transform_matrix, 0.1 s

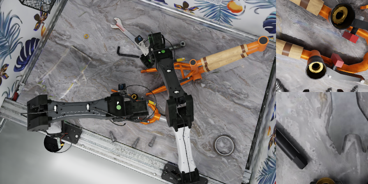R 476 52 14, 21 37 -90, 88 -48 1, 24. L 169 26 120, 16 -6 -99, 45 -88 13, 32. Camera 15 -73 1181, 23 8 -97, 35 -94 0
right matrix: 0.429 0.879 0.210 0.476 0.796 -0.477 0.372 0.052 0.427 0.007 -0.904 0.014; gripper: 0.024
left matrix: 0.880 0.449 0.157 0.169 0.463 -0.884 -0.063 0.026 0.111 0.128 -0.986 0.120; gripper: 0.032

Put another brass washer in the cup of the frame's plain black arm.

right matrix: 0.426 0.882 0.202 0.471 0.804 -0.471 0.363 0.053 0.415 0.008 -0.910 0.014; gripper: 0.019
left gripper: 0.031
